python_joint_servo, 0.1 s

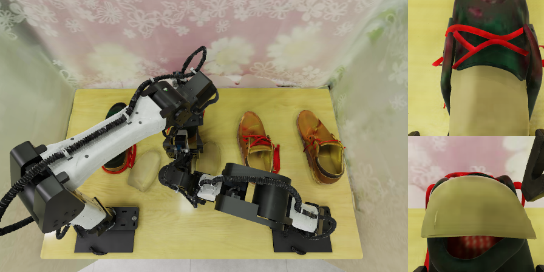R joints 74 131 58 57 75 15, 278 62 66, 100 -3 -8, -2 -100 1, 79. L joints -46 105 87 -61 -19 -47, 309 72 128, 37 9 -93, 7 -100 -7, 84. Camera 55 0 720, 30 0 -95, 0 -100 0
right.servo_j([1.284, 2.290, 1.009, 0.990, 1.301, 0.265])
right.gripper.move(0.079)
left.servo_j([-0.796, 1.827, 1.515, -1.057, -0.332, -0.818])
left.gripper.move(0.084)

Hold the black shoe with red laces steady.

right.servo_j([1.284, 2.290, 1.009, 0.989, 1.301, 0.263])
right.gripper.move(0.056)
left.servo_j([-0.793, 1.856, 1.516, -1.057, -0.277, -0.815])
left.gripper.move(0.085)
